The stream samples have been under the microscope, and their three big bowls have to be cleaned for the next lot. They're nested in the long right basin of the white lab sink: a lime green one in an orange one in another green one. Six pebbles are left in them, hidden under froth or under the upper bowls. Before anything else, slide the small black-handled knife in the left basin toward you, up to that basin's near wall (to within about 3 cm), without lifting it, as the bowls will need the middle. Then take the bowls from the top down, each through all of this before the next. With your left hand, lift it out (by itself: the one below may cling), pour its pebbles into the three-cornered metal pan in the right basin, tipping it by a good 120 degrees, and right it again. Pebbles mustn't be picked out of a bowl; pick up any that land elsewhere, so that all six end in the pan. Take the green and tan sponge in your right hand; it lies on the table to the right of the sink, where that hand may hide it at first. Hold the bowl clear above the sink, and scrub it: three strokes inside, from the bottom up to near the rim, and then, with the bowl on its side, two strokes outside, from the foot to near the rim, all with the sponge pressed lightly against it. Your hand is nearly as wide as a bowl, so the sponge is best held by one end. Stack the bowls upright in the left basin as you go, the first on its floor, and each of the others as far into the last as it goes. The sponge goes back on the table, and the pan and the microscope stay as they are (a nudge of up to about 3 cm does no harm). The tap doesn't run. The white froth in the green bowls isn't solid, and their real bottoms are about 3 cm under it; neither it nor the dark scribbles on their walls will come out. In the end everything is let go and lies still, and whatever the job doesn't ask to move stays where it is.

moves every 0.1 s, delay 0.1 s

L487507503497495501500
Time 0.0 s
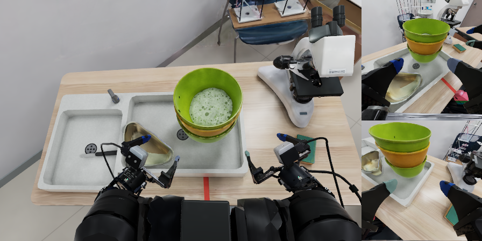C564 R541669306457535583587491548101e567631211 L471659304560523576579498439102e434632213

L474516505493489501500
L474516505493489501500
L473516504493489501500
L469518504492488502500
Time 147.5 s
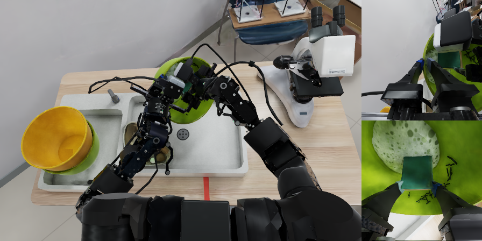C564 R490660355451568554552473581055e548637285 L473637349508517598578561483005e434645261

R518467494 L497501501
R519469490 L497501501
R519471488 L497502501
R519472488 L498501501
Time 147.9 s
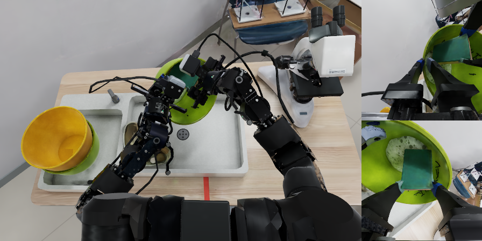C564 R495650351450567555551472581055e552636284 L473637349508517598578561483005e434645261

R521473488e519495498 L498501500
R519486485
R516499484
R512505484
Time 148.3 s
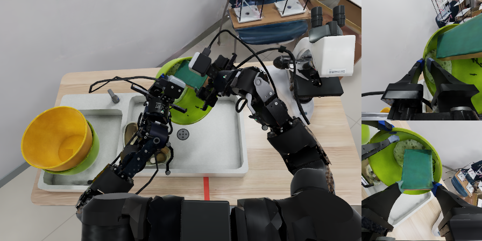C564 R501644344450566556552471580055e558636282 L473637349508517598578561483005e434645261

R508505490
R512495488
R518485483 L501498500
R515488489 L501498500
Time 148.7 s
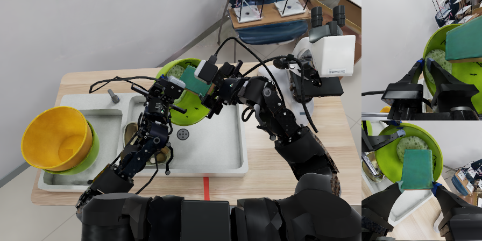C564 R505642338449566556552472581055e562637279 L473638349508518598577561483005e434645261

R508496498
R503502500
R502501500
R502501500
R503501500
R502501501
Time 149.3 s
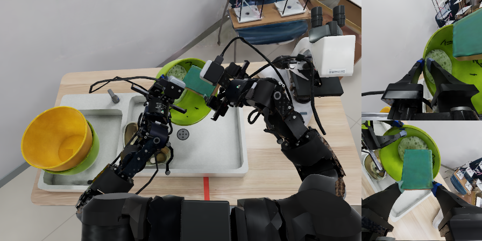C564 R506641338450566557553471580055e564637277 L473638349508518598577561483005e434645261

hold
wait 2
R506504498503500502490 L497501502502506506496
R513507497506499504490 L495502505504511511496
R518511496507498504490 L491505506503512514496
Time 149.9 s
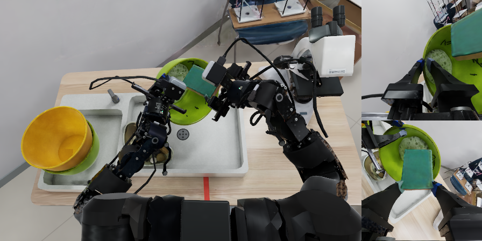C564 R508642337447561559553470579055e566638274 L474637350516514598571567479005e431643261

R517511497506499503490 L491505505503512514496
R514510498506499503490 L493503504504513514496
R512508499506498504490 L494501504504513513496
R512507500506498504490 L495502503503512514496
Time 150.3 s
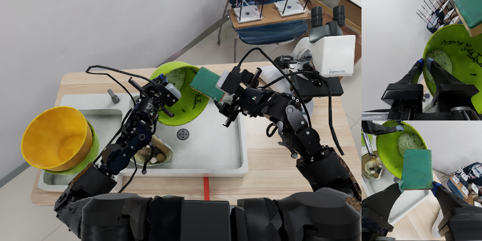C564 R513644337442551563553465577055e572639265 L472639351533514593551580470005e424637260

R511508502506499504490 L496501502504512514496
R510508503506499504490 L497500500505513514496
R508508503505499504490e510495489 L497501500504513514496
R507507504505499504490e510494492 L498501499504512513496
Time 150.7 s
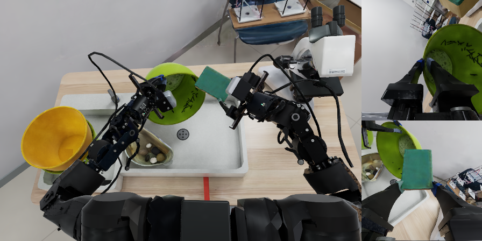C564 R516645338437539567555461574055e575639259 L473640350548517586528590467005e420631260

R506508504505499503490 L499500498504512513496
R505508504505499503490 L501500496504512513496
R503507504505499504490 L501499496504512513496
R503507505504499504490 L501499495504512513496
